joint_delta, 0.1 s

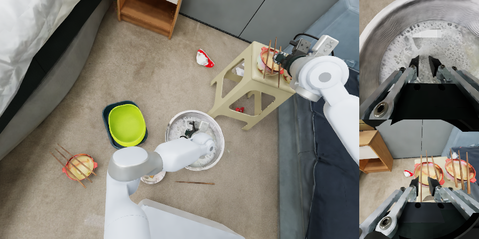R joints 30 75 -54 64 119 -27 61, 808 -36 594, 81 -3 -59, -4 -100 1, 25. L joints 17 -69 49 -63 -98 17 -48, 600 103 86, 50 4 -86, 8 -100 0, 26. Camera 194 302 1025, 43 -11 -90, 29 -92 26

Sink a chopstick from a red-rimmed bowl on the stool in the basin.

R501511497473502489487501 L496507497483493504487501
